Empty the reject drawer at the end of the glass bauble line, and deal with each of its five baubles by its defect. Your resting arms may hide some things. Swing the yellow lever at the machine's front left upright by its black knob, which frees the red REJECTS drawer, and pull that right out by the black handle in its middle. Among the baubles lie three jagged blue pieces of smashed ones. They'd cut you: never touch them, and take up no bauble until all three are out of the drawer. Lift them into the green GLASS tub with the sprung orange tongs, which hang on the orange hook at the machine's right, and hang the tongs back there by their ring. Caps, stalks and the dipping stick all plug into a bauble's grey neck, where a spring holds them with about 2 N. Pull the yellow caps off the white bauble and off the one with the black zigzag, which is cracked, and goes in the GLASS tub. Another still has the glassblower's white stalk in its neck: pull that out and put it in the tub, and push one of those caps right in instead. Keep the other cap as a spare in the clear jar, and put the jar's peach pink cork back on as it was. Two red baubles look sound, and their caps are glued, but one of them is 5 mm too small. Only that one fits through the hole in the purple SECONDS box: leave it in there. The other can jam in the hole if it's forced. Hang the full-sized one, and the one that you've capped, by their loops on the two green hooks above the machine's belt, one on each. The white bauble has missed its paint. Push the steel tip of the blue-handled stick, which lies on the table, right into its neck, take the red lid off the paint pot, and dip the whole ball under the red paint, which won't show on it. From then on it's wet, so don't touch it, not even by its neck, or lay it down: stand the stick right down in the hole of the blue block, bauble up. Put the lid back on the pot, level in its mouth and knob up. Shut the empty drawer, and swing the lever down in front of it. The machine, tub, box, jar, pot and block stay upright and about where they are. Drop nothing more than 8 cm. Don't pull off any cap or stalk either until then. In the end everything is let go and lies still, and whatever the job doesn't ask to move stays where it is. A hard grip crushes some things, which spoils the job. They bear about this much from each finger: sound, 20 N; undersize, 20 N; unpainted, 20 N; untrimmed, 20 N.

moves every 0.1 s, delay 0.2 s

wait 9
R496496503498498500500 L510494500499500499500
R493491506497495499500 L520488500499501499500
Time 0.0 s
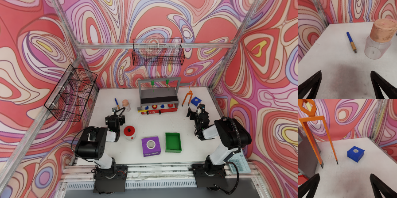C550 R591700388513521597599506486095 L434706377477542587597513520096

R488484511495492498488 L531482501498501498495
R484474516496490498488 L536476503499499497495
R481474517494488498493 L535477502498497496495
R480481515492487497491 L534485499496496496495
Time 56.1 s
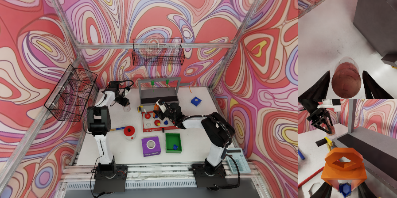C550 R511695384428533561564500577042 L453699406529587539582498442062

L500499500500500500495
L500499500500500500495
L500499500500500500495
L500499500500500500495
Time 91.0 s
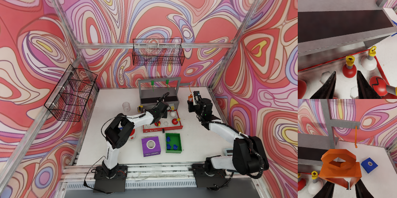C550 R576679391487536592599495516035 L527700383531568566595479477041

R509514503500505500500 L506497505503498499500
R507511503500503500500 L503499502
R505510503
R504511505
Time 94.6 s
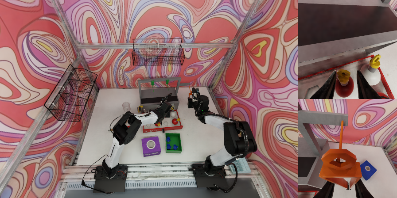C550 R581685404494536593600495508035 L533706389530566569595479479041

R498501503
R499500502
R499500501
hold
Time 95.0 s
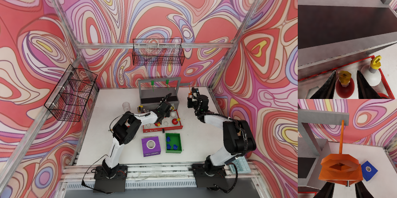C550 R581686405494536593599495509035 L533706390531566569595479478041

hold
hold
hold
hold
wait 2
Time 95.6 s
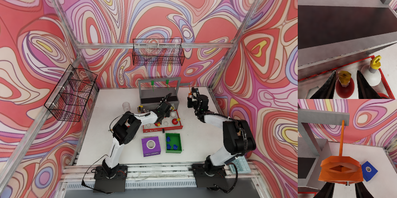C550 R581686405493536593599494509035 L533706390531566569595479478041

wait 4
R500500495 L500500500500500500495
R500500491 L500500500500500500495
R501500485498500499500 L500500500500500500495
R502501480497500498500 L500500500500500500495
R504502477494500497500 L500500500500500500495
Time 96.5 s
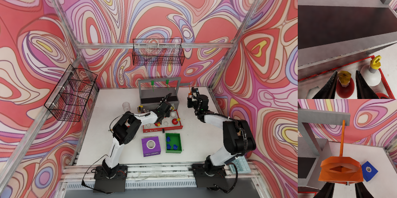C550 R581686405493537593599494510035 L533706390531566569595479478035

R505505477492501496500 L500500500500500500495
R504508481492501496500 L500500499500500500495
R503510485494501497500 L501500500500500500495
R504508489496501498500 L500500500500500500495
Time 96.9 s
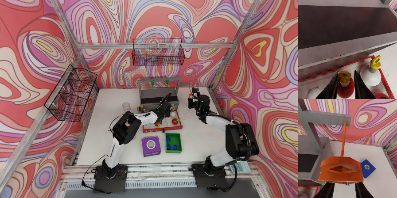C550 R581684401493539592599492511035 L533706390531566569595479478029

R504504491498502499500 L500500500500500500495
R503503491 L500500499500500500495
R503502492 L500500499500500500495
R503502492 L500494498500500500495
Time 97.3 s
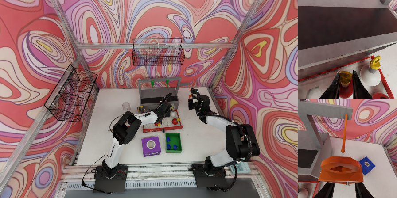C550 R581686400493543590599491512035 L533706390531566569595479478022

R503503495 L500488497500500500495
R502503497 L501482493500500500495
R502502499 L500477491500500500508
L499474491
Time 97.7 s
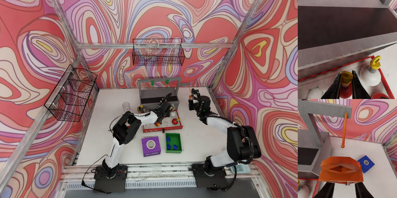C550 R582686398494543590599491511035 L533706390530566569595479478021

L499472490
L501471492
L501471494
L501471496
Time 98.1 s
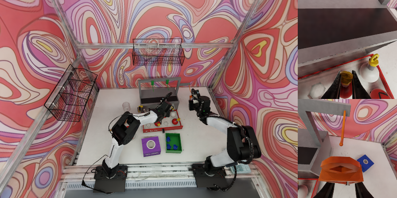C550 R582686398495543590599491510035 L533704388530568567595480478021

L500471497
L500471497502499498500
L500473497502499498500
L499476497502499498500
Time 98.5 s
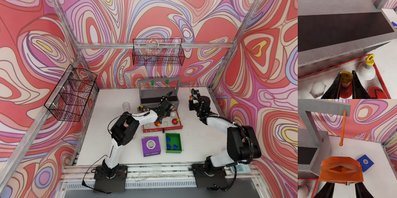C550 R582686398495543590599491510035 L533701388530568567595480478021

L499478497502499498500
L500480497502499498500
L500479497502499497500
L500479497502499497500
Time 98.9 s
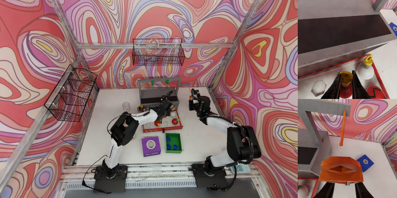C550 R582686398495543590599491510035 L533700388530568567596481478021

L501480498502499497500
L501487498
L500497499
L498504500
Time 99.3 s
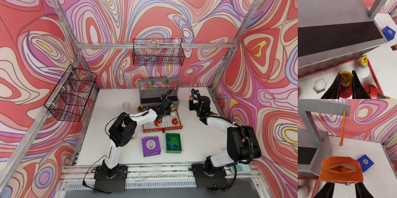C550 R582686398495543590599491510035 L533695387531566568595478477021

L498506500
L498505500
L499505500
L499505500
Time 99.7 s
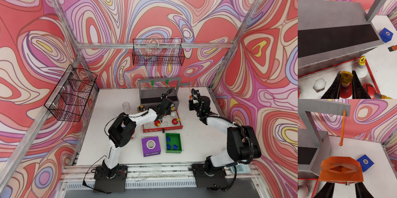C550 R582686398495543590599491510035 L533694387531566569595478478021

L499504500
L499504500
L499505500
L499504500
R499500503 L497494495501500501500
R498500507 L495482489502500501500
R497500508 L492470483503500501500
R496500510 L491457478505501500500
R496500512 L490449477506500499500
R496499512 L491462483505500500500
R496499511 L489470480504500501500
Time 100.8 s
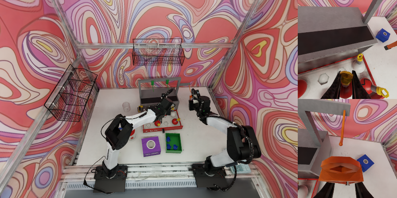C550 R582687398495544590599491510035 L532684382531563571595479477021

R496498509 L486477476504500503500
R496498508 L483474469505500503500
R496498508 L487475476505500502500
R496498510 L486476474507500501500
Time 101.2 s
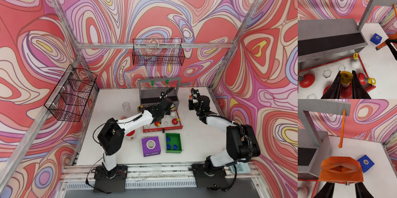C550 R582687399495544590599491510035 L529675375531560574595481476021

R497499511 L483483471508500501500
R498500509 L480488463508500502500
R499500506 L486485473508500501500
R499499507 L487483475510500499500
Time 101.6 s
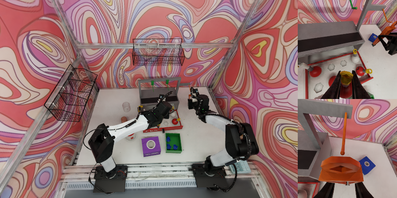C550 R581687401494544590599491511035 L524671364531557576595484474021

R499499508 L485487473511499499500
R499499509 L482493464511500500500
R499499507 L487491473510500500500
R499499507 L486488475511499499500
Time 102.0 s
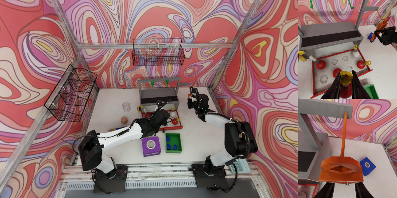C550 R581687403494544590599491510035 L520669355531552580595486472021

R499498507 L484490473511498499500
R499498508 L481494465512499500500
R499499507 L485493474510498499500
R499499505 L483495476510497498500
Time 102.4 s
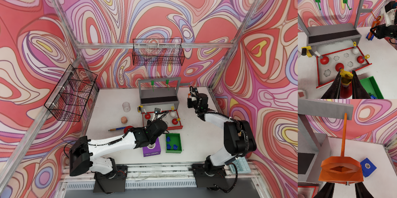C550 R581687404495544590599491510035 L516668342533544584594489468021

R500499503 L482500474510497499500
R500499503 L480506466510498499500
R500499503 L484502476508497498500
R500499503 L484505481508495498500
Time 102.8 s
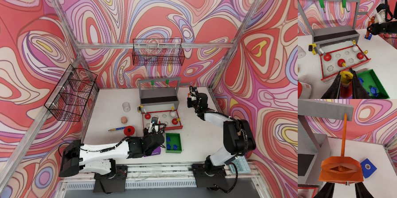C550 R581687405495544590599491510035 L512669331534536587594493466021

R500499503 L485510483507495498500
R500498502 L484515480507496499500
L486513483506497498500
L487508488506496497500
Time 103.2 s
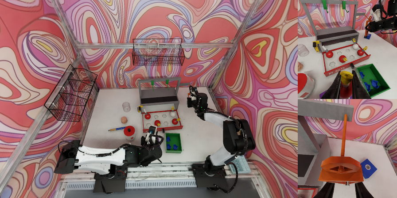C550 R581687405494544590599491510035 L508673324534531589594496465021

L490503494504496497500
L492504497503496497500
L493506499502497498500
L494509498502498499500
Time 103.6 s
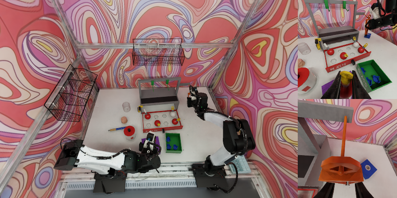C550 R581687405494543590599491510035 L506675320534527590594496466021

L495510498
L496510498
L497511498
L497511498
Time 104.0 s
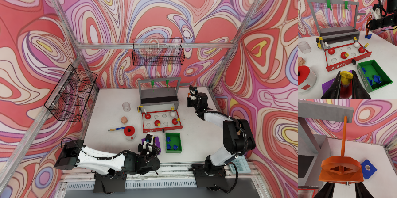C550 R581687405494543590599491510035 L505677319533525591594495467021

L497508498
L497505499
L498504500
L497504501
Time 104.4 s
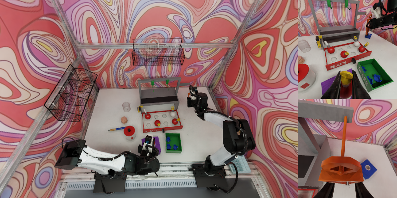C550 R581687405494543590599491510035 L505679319533525591594494467021

L497504500
L497504500
L498504500
L498503500
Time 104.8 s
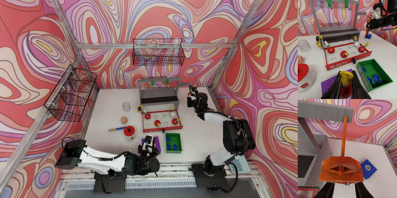C550 R581687405494543590599491510035 L505679319533525591594494468021

L499502500
hold
hold
hold
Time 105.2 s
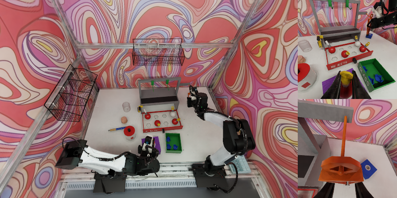C550 R581687405495543590599491510035 L505680319532525592595495468021

R500503503 L500504501
R499506506 L500507502
R499508509 L500510503
R498509509 L501509504
R498506506 L502504502
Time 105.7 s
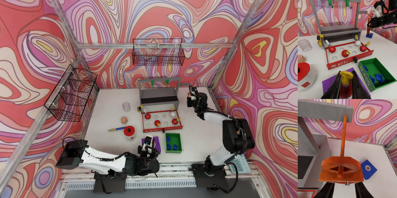C550 R581688407495543590599491510035 L504682319532525592595496468021

R499503503 L503501502
L503503502
L502508502
R499501500500499500539 L501512502
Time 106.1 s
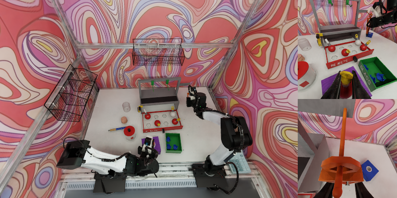C550 R581689408495544590599491510035 L504683319532524592595495468021

R499501500500499500539 L501513502
R499498493499499500521 L502511502
R500495485 L503511502
R500491474 L503510502
